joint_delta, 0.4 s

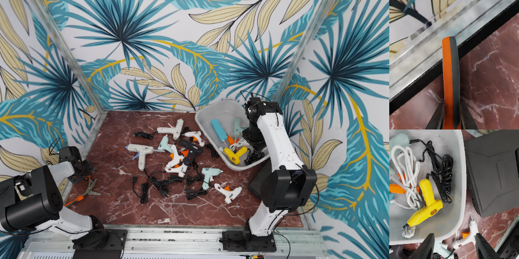R joints 2 101 104 -89 15 63, 331 -338 218, 6 -25 -97, -88 -47 7, 49. L joints 30 92 41 -13 -9 -20, 279 492 20, 29 36 -89, 78 -62 0, 18. Camera -65 -66 832, 62 -1 -78, 1 -100 1

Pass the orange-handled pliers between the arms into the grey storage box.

R499490504510467491501 L498466512459502498482
